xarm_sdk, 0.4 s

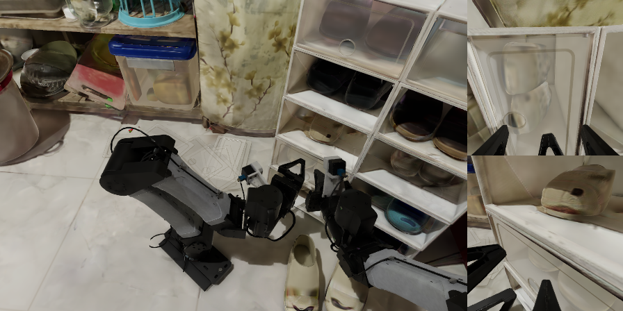R 296 162 193, 64 76 -12, 76 -64 0, 0. L 268 203 191, 99 14 -1, 2 -6 100, 76. Camera -196 5 786, 50 45 -74, 67 -74 0
right.set_servo_cartesian([296.3, 161.5, 192.6, -179.9, -83.2, 49.8])
right.set_gripper_position(0)
left.set_servo_cartesian([267.7, 203.1, 191.1, 90.8, -3.7, 97.7])
left.set_gripper_position(684)

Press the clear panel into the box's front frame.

right.set_servo_cartesian([304.7, 156.4, 191.5, -180.0, -83.0, 47.8])
left.set_servo_cartesian([268.5, 196.0, 201.6, 89.5, -1.3, 96.2])
left.set_gripper_position(679)
